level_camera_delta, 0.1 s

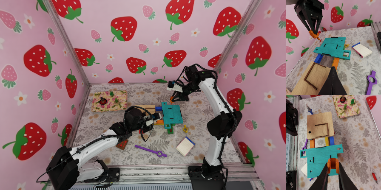R 194 638 486, -59 81 2, 13 7 99, 24. L 73 668 353, 80 42 43, 32 30 -90, 0. Camera 893, 0 78 63, 100 0 0

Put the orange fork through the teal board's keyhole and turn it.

R470513519506489506476 L500500500500500500500
